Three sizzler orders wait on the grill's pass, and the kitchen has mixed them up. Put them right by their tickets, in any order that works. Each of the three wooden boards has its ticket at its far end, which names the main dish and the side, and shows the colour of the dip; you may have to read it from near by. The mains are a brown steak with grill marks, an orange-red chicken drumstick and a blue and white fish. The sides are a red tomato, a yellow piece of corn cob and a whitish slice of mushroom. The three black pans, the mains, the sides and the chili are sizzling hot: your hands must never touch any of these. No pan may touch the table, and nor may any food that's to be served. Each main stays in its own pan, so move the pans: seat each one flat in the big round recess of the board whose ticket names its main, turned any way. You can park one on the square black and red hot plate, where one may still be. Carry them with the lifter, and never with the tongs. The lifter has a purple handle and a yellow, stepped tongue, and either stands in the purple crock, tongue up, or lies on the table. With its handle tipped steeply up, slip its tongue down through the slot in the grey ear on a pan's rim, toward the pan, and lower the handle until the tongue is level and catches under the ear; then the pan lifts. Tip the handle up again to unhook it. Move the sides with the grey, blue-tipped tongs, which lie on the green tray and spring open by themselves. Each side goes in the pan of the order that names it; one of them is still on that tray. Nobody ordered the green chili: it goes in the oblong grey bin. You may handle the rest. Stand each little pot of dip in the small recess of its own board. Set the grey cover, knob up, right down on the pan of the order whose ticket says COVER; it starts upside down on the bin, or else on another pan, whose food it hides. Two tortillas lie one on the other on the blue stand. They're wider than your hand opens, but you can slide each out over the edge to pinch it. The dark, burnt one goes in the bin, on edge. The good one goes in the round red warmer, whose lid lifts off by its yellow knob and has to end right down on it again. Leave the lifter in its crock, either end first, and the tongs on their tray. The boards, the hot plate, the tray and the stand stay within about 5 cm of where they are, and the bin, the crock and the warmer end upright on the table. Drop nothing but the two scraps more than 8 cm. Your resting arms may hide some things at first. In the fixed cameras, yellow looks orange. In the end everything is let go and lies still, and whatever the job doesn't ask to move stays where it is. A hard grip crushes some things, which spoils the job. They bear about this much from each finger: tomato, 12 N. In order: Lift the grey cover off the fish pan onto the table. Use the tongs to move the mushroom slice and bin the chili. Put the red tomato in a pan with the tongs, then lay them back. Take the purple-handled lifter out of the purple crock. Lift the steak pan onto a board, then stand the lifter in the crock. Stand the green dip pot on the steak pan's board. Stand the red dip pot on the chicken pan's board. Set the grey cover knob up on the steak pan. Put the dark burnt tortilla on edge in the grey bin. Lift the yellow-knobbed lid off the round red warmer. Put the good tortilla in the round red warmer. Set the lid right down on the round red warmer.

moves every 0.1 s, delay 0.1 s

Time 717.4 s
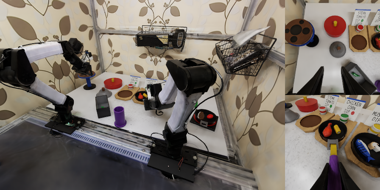C532 R512624425479558579597500526022 L411587458520582554594500465044

R500503498
R501502498
R500502498
R500502498
R501502498498500499490
R501501498497500499490
R501500498494500498490
R500499498491501498490
R500498499486501497490
R500497499483501496490
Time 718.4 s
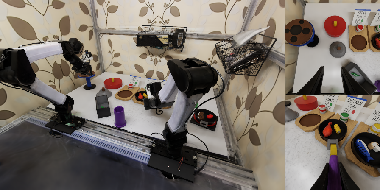C532 R512623425480561576597499526022 L411587458520582554594500465044

R502496498481501496490
R502497495479502495490
R501497494479502495490
R502499494479502495490
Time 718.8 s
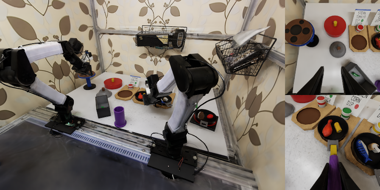C532 R511620427483573566596499527022 L411587458520582554594500465044

R503502494479502496490
R503503494479502496490
R502501494481502496490
R502500495482502497490
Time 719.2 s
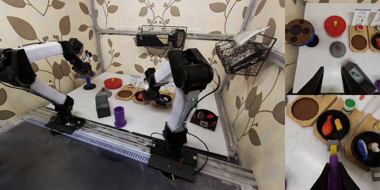C532 R511619428486584553596499527022 L411587458520582554594500465044

R503500495483503497490
R502500495483503497490
R503500495484502497490
R502499495484502497490
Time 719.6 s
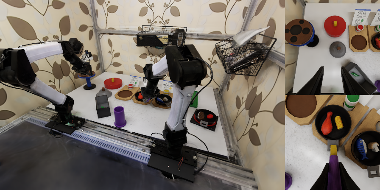C532 R510617429490590541596499527022 L411587458520582554594500465044

R502499495484502497490
R502499495484502497490
R502499496484502497490
R502499496484502497490
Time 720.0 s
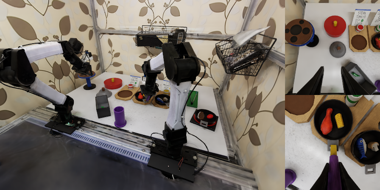C532 R510616430493595530596499527022 L411587458520582554594500465044

R502499496484502497490
R502499496484502497490
R502499497484502497490
R502499497484502496490
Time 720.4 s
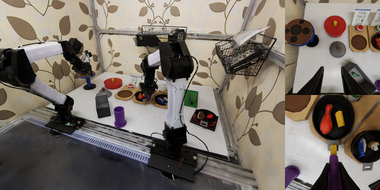C532 R509615432496598518596499527022 L411587458520582554594500465044

R502500497485502496490
R502500497486502497490
R502500496488502497490
R502500496489502498490
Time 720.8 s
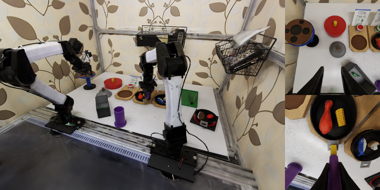C532 R509614433499600506596499527022 L411587458520582554594500465044

R502501495491502498490
R503501495492502498490
R503501494494502499490
R503501494495502499490
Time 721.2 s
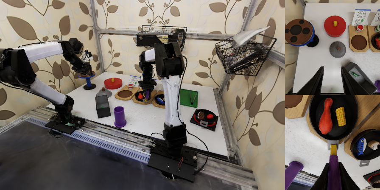C532 R509614434500600502596500527022 L411587458520582554594500465044

R503502494495502499490
R503502495495502499490
R502502495496502499490
R502502495497502499490
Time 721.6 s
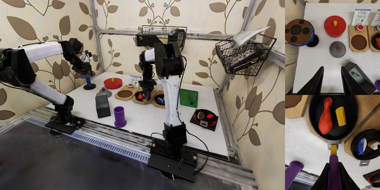C532 R509614434500600500596500526022 L411587458520582554594500465044

R502501495
R502501495
R502501496
R501501497
